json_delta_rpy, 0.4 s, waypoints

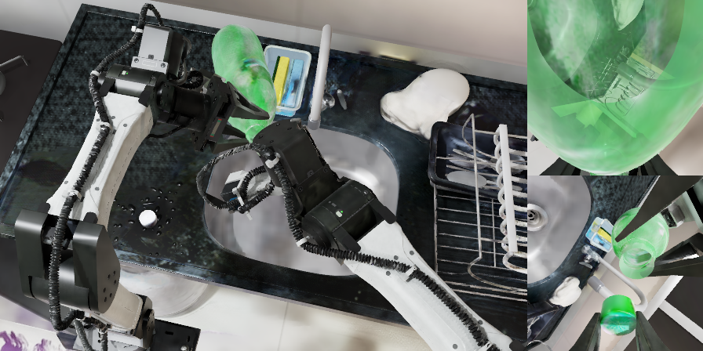R 297 25 294, 76 25 -60, 39 57 72, 31. L 327 87 261, 20 -85 -48, 53 -32 78, 45. Camera -94 -20 1029, 40 9 -91, 22 -98 0

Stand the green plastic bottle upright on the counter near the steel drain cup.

{"right": {"position": {"x": 18.6, "y": 32.5, "z": 27.8}, "rotation": {"roll": -0.6, "pitch": -9.6, "yaw": 4.6}, "grip": 0.00}, "left": {"position": {"x": 56.9, "y": 8.3, "z": 11.6}, "rotation": {"roll": -7.3, "pitch": -1.6, "yaw": 4.4}, "grip": 0.00}}
